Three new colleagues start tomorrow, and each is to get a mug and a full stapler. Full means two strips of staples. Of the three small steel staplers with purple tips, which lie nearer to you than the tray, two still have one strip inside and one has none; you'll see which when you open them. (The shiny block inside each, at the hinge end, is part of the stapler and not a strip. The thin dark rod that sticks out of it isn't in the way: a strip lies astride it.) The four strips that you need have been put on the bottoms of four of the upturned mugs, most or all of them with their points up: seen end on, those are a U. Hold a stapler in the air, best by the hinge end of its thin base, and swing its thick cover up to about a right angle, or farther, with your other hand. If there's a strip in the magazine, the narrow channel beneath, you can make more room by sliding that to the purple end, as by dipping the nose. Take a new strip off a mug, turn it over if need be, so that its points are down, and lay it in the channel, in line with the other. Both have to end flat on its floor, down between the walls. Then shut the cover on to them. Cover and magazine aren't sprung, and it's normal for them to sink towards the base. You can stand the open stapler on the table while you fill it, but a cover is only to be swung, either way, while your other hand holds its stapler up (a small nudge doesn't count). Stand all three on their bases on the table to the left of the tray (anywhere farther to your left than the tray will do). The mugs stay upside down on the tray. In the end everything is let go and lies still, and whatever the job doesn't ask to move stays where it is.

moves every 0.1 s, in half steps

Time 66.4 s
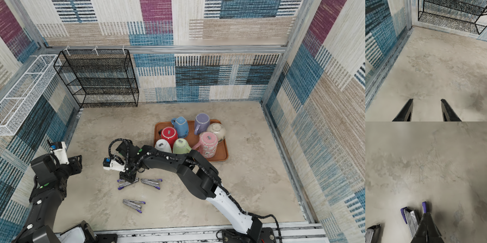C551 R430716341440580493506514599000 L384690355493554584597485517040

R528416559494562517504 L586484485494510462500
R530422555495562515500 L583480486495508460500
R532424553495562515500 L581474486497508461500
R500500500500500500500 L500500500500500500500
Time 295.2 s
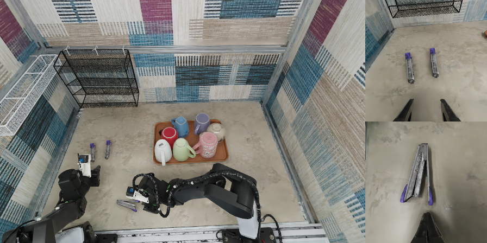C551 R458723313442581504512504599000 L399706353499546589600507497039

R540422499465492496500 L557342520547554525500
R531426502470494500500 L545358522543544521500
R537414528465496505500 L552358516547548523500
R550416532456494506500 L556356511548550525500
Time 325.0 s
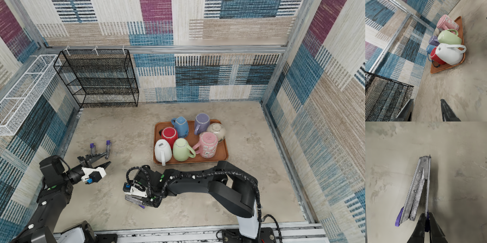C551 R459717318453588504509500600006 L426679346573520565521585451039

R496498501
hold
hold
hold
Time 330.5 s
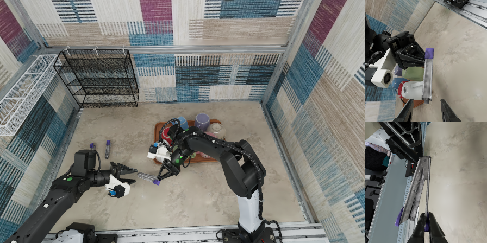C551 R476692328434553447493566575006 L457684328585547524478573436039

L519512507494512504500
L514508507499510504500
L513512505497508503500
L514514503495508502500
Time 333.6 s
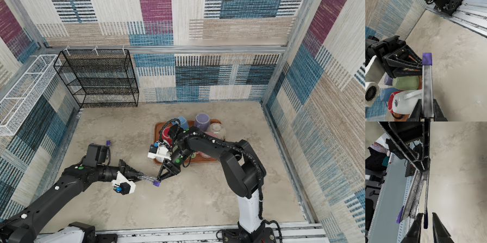C551 R476692328433553448493566575015 L461687328585551512468569435016

L501496504
L501496504
L501496504
L502496505
L501496504
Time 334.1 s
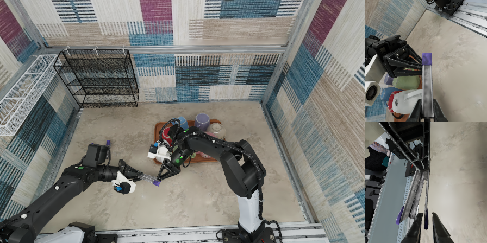C551 R476692328433553448493566575015 L461687328586550512469569434016

R515488512503506503500
R530476523505510504500
R542466531510510508500
R550462538512508508500
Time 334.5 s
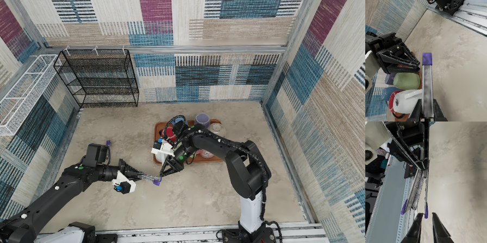C551 R480689332430553453495563578015 L461687329586550513469569434016

R545472524521508514514 L504498501492496497490
R538480511529510521514 L508496503485494495490
R532482500538512526509 L509496503472488490490
R525480507545514530500 L511496504462484487490
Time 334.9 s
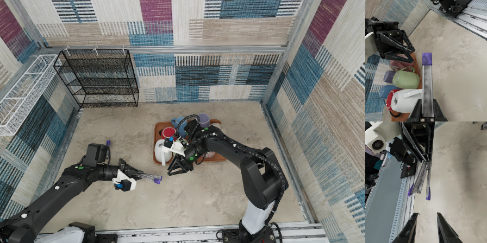C551 R487686332423553464495552585029 L462686329586549513474565428016

R517480519546518533500 L515496505457482485490
R517482525546520533500 L515496505453480484490
R514482528546520533500 L516498503451480483490
R513478530548520533500 L516498503448480484490
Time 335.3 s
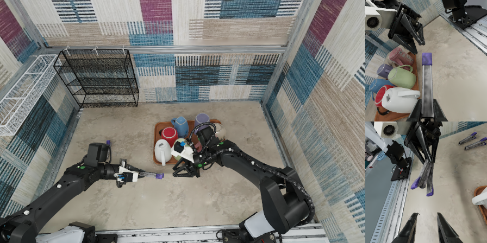C551 R492685332414547481497533595029 L464685331589545512487549414016

R515474531549520536500 L516500503448480484490
R515472529549520536500 L515498505448480484490
R517468529551520537500 L514498507449480482490
R515462529553518537500 L514498507451480483490
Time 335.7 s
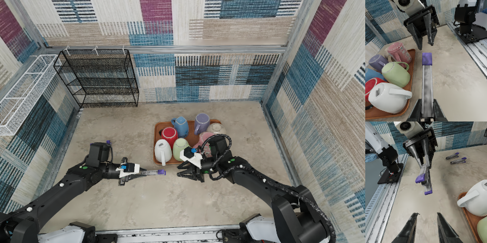C551 R496684333407536499503512599029 L466684332591541510499526403016

R496468524540510526500 L513498505458484486490
R480474521528502518500 L511498504468488489490
R471480517517496512500 L509498503475490492490
R471496511508494507500 L508500503480492495490
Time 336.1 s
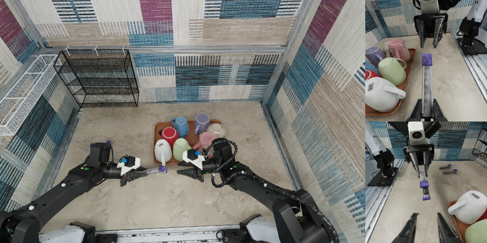C551 R495682335404528504504501600029 L467684332592537510508509401016

R471502509503494503500 L508502503484494497490
R472498507503496503500 L505502504489496496490
R471492509505494504500 L505502504491496497490
R477490511507498505500 L503504503492498497490
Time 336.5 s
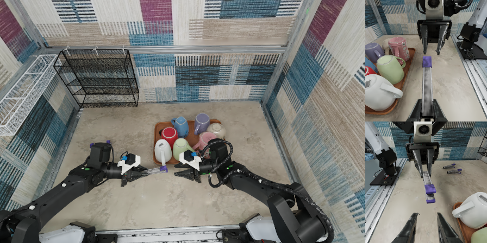C551 R492684334404528500500502600029 L467684332593536510511501401016

R484490516505500504500 L502506501494498500490
R489490513505500504500 L503508499
R489490513505500504500 L501508498
R489490513505500504500 L501508498
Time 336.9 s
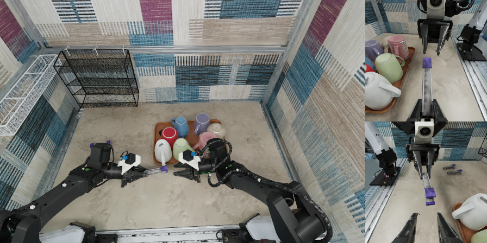C551 R491684334404528500500502600029 L467684332593536510511498401016

R489490513505502504500 L502504501
R490492509
R494492506
R498496506
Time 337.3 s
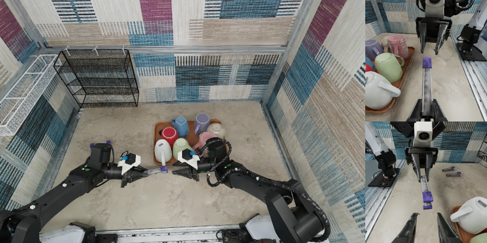C551 R490683335404526500500500600029 L467684332593536510511498401016

R498500506
R499502502
L499504502
L499504502
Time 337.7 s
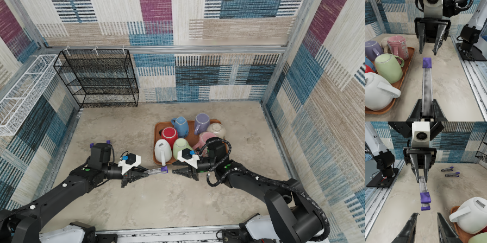C551 R490683336404526501501500600029 L467684332593536510511498401016

L499504502
hold
hold
hold
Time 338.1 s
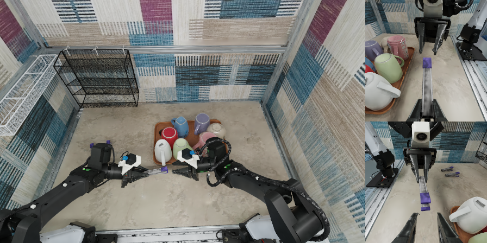C551 R490683336404527501501499600029 L468685332593536510511499401016

R488500498500494500500
R473500497498490499500
R463500498498486499500
R463502496498486499500
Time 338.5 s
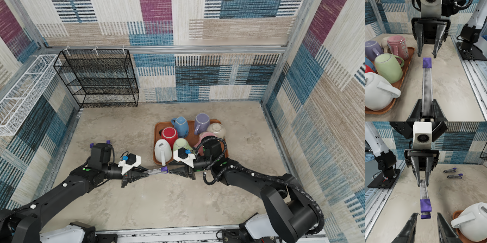C551 R486682335404527497497500600029 L467685332593536510511499401016

R470504494498488499500
R477504494498490499500
R480504495500492500500
R482504496500492500500
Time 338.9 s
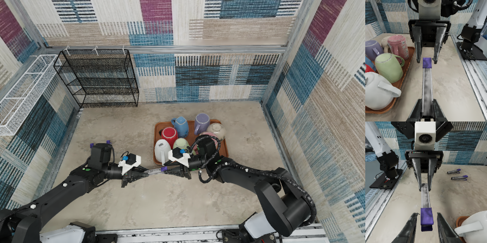C551 R482683335404527492492501600029 L467685332592537510511499401016

R483506494500492500500
R482504496500492500500
R484504497500492500500
R490502499
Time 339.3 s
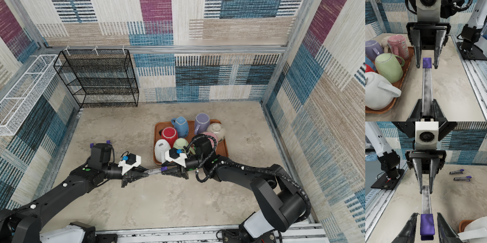C551 R479684335404528490490502599029 L467685332592537510511499401016

R495502496
R499502496500496500495
R499502496500496500495
R499502496500498500495
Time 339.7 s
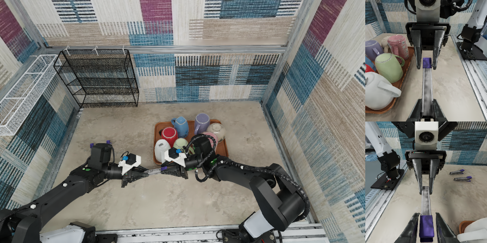C551 R479684335404528489490502599025 L467685332592537510511499401016

R499502496500498500495
R499502496500498500495
R501502498500498500495
R501502498500498500495
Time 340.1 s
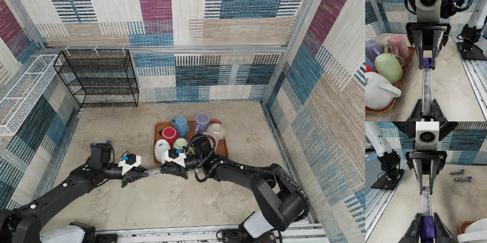C551 R478684335405528489489502599018 L467685332592537510511499401016

R501502498500498500495
R501502498500498500495
R501500498500498500495
R501502498500498500495
